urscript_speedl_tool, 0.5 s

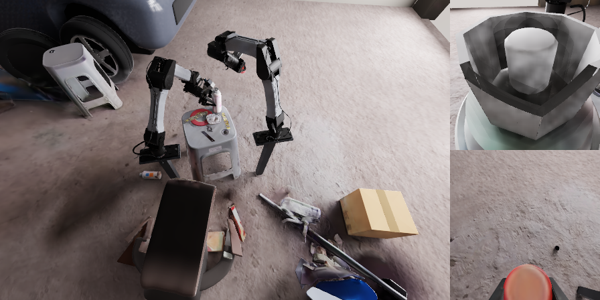R 91 608 909, 54 67 50, 68 -1 -73, 36. L -59 751 795, 88 34 -32, -34 -1 -94, 54. Camera 820, -1 86 52, 100 1 0

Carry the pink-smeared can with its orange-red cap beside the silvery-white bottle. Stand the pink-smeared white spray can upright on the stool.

speedl(in_tool([-0.001, 0.000, 0.000, 0.00, 0.00, 0.00]), a=5) # right
rq_move(255) # right
speedl(in_tool([-0.001, -0.001, -0.002, 0.01, 0.00, -0.01]), a=5) # left
rq_move(0) # left
